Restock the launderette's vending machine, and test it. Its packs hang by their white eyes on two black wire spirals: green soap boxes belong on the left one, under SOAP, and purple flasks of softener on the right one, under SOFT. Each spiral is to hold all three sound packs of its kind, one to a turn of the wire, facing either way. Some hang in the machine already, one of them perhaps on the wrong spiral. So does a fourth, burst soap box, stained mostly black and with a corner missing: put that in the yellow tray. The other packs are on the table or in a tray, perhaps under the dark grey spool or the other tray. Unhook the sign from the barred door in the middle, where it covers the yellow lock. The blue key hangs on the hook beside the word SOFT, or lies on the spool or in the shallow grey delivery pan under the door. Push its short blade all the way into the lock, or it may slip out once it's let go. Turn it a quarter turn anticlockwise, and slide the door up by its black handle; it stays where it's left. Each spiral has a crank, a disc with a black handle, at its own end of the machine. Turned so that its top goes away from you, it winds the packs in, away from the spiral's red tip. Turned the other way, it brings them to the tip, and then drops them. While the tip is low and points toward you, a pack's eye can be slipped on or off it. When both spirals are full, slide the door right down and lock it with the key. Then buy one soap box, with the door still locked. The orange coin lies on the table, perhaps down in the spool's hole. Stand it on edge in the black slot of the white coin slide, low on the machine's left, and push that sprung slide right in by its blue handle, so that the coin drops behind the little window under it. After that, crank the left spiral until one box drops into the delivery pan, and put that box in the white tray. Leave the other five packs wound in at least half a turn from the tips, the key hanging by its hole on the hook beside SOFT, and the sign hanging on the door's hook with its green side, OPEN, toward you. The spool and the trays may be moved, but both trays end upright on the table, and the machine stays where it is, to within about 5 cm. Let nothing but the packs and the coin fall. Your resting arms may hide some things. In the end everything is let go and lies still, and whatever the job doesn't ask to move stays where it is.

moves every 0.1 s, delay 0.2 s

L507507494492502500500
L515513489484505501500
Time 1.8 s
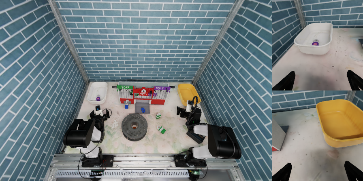C550 R599704375506543590599505491094 L427703369475520595597509524094

L525509484479508501500
L531507481475510502500
L533510477471511503500
L532516472467510504500
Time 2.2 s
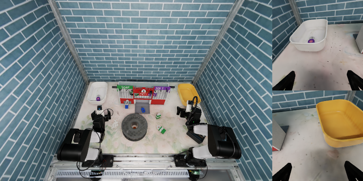C550 R599704375506543590599505491094 L434701366483529594598511514094

L529519468464510505500
L528515466464509505500
L526507467467509505500
L528499468469509504500
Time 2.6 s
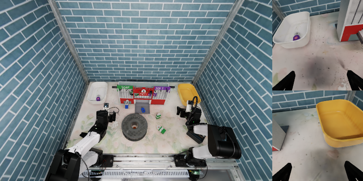C550 R599704375506543590599505491094 L447699361495552585599516495094

L528496469471509503500
L529495470472509502500
L529499469472510502500
L530500469472510502500
